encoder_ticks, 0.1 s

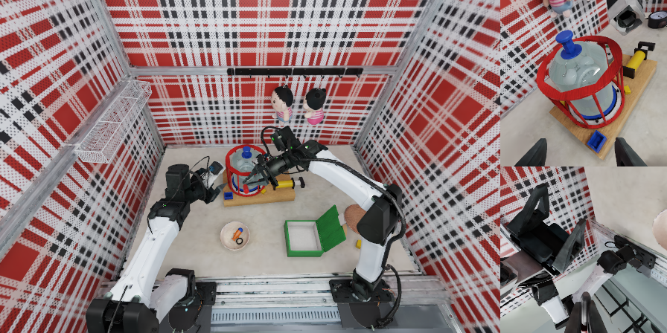R joints 38 109 108 -50 -57 66, 271 89 289, -26 87 -43, -26 -49 -83, 7. L joints -6 56 47 -18 29 33, 315 192 253, 73 -56 -40, -68 -67 -30, 60. Camera -140 91 837, 66 -2 -75, -2 -100 1
2484,3284,3273,1474,1402,2793,7,1982,2689,2585,1845,2373,2426,60

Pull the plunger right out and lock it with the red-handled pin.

2460,3332,3338,1537,1282,2954,0,1954,2616,2512,1959,2401,2468,51
